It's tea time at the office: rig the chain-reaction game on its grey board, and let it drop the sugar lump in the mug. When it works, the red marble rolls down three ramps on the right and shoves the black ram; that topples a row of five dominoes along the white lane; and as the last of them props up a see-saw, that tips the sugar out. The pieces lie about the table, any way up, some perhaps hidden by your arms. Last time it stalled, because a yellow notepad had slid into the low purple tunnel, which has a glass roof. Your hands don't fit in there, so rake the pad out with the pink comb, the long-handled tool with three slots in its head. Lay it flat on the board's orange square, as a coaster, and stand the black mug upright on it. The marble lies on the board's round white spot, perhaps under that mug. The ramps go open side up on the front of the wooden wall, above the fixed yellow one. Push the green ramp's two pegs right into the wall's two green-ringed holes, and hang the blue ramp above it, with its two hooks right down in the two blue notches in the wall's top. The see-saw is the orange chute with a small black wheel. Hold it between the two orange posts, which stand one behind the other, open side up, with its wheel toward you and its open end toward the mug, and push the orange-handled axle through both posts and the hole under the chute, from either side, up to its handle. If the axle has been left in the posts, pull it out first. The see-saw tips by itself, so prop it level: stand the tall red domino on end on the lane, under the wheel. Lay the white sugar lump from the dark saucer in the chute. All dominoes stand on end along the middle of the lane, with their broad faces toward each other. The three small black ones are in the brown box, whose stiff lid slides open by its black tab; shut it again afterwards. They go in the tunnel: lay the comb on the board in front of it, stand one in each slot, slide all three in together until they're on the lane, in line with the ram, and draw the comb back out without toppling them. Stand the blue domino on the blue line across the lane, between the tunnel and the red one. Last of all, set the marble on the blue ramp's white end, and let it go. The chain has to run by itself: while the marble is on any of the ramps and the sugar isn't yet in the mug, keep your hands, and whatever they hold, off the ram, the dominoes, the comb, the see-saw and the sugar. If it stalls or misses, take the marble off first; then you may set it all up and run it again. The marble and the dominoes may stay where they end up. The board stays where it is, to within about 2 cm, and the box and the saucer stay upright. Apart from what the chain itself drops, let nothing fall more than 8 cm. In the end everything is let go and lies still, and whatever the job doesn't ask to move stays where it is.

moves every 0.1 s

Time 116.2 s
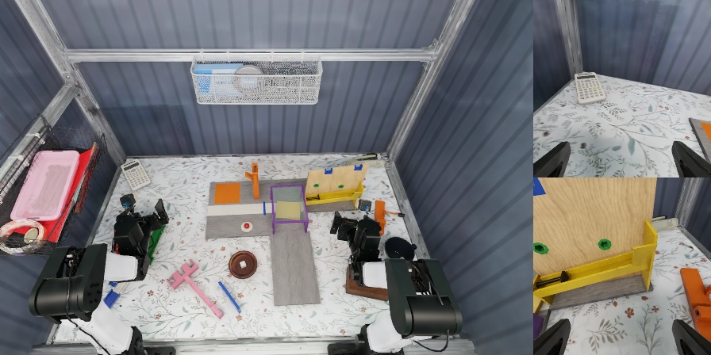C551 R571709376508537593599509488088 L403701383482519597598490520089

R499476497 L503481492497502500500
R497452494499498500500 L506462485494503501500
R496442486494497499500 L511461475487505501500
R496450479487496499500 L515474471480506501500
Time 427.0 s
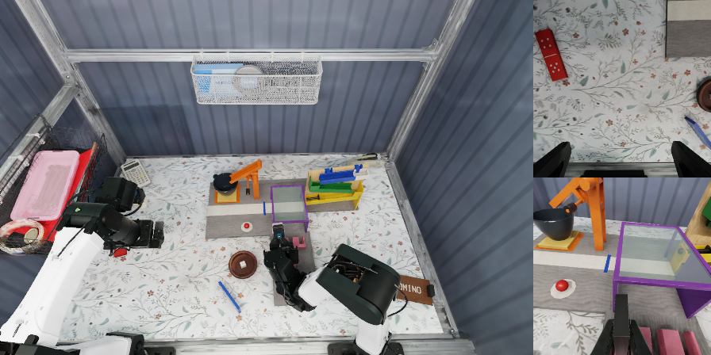C551 R511714361493531595599494510010 L420680339498595530600502501088

R500486503505502505500
R500486503505502505500 L499502499
R499487503505501505500 L499502499
R499488503504501505500 L500502499
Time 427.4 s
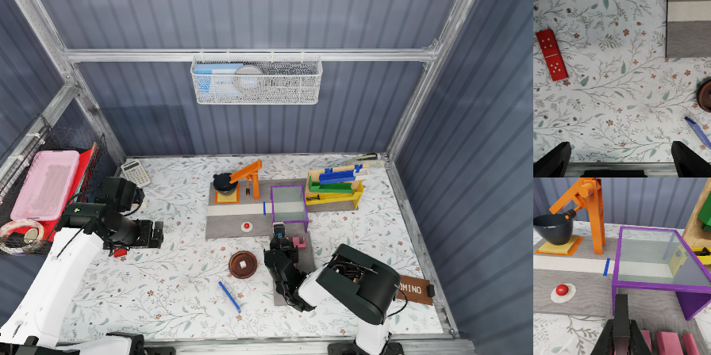C551 R511713361493529596600496509010 L420680339498595531600502501088

R499491502503500503500 L500502499
R499494501502500502500 L500502499
R500494501 L500502499
R500495501 L500502499
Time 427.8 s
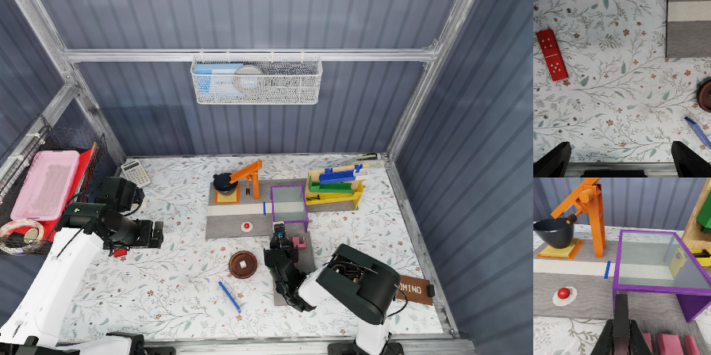C551 R511712361493528596600497508010 L420680339498595531600502501088

R500495501 L500502499
R500495501 L500502499
R500495501 L500502499
R500495501
R500495501 L500502499
R500496501
R499496500
R499497500
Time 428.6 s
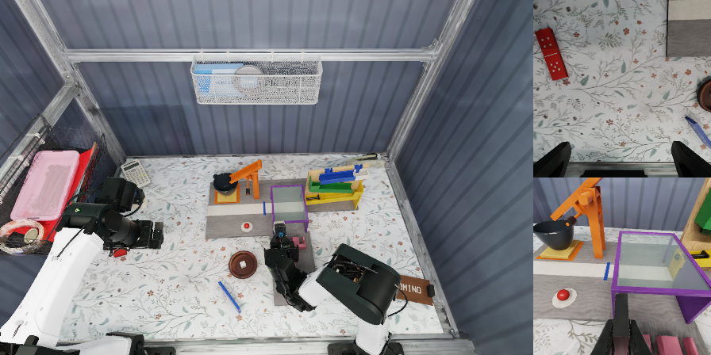C551 R511712362493527596600497508010 L420681339498595530600502501088

R499497500
R499497500
R499497500
R499498500
R499498500
R499498500
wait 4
R501501501501502501500
R504503502501503502500
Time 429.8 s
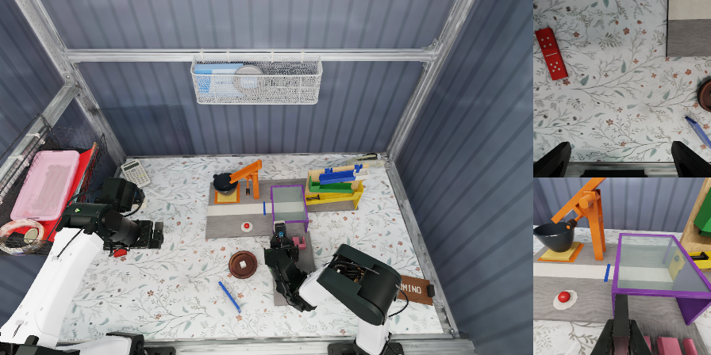C551 R511711362493526596600498508010 L420681339498595530600502501088

R504504502501503502500
R505509501500503502500
R505514501498503500500
R506518501497503500500
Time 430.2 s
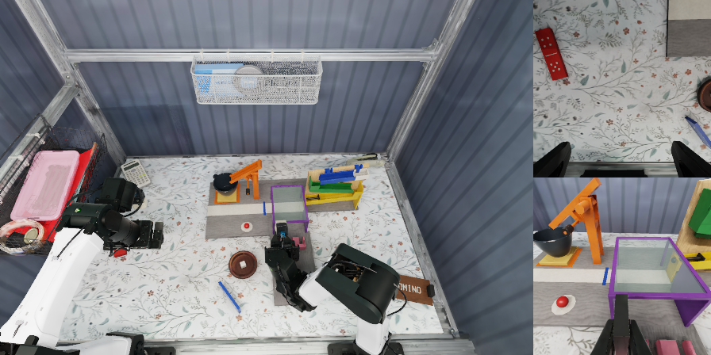C551 R512711362494524597600500506010 L420681339498595530600502501088

R505515500498502500500
R504512500
R502510499
R501509500
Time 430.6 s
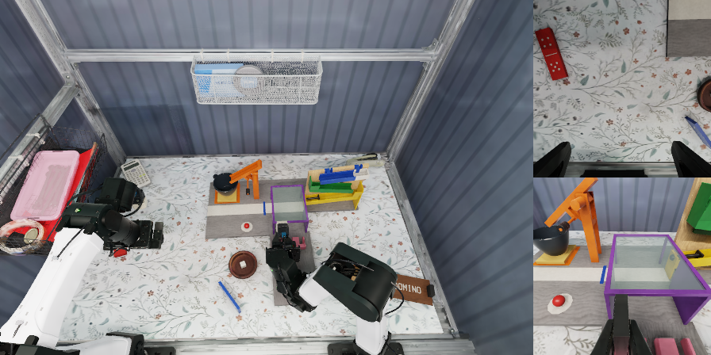C551 R513712362495524597600500505010 L420681339498595530600502501088

R501510500
R502510500
R502510500
R502510500
R501510499
R501510499
R501510499
R501510499
R501510499
R501510499
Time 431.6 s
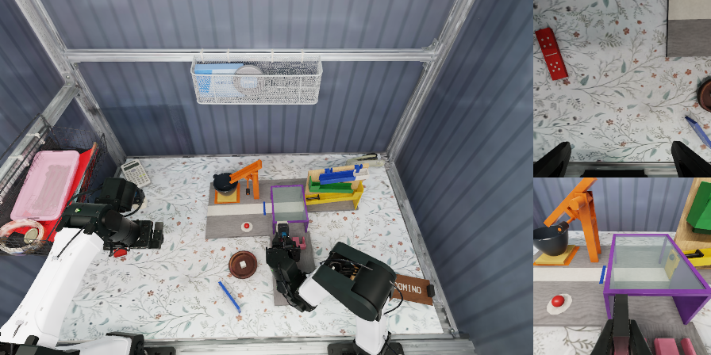C551 R513712363495525597600500505010 L420681339498595530600502501088

R501509499
R501505500
R500502500
hold
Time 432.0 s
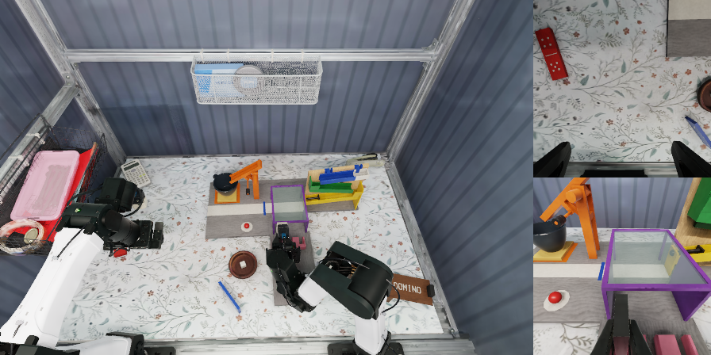C551 R513714362496526597600500504010 L420681339498595530600502501088

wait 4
R500504500
R501508500500501500500
R500510500
R500509501
